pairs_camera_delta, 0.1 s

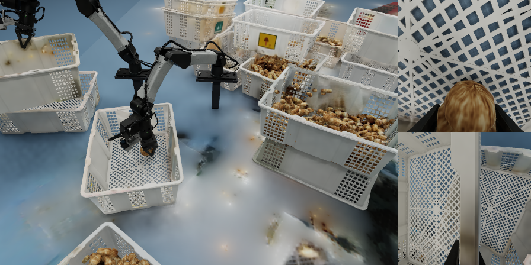R -793 -395 1192, -26 95 20, -36 -28 89, 13. L -230 76 1209, 1 73 68, -43 -62 66, 64. Camera 911, 0 -73 -68

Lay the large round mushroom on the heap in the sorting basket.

R: grip=-13 | L: grip=-5
